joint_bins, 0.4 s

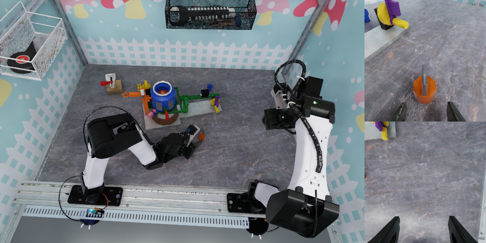R joints -16 62 70 -72 -12 -21, 237 -337 229, 48 7 -87, 14 -99 0, 55. L joints -61 115 36 57 -13 -5, 254 -79 32, 63 -68 -37, -73 -68 1, 44. Camera -198 -32 845, 56 2 -83, 5 -100 1

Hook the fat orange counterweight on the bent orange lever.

128 128 128 128 128 128 153 129 139 140 126 128 127 125
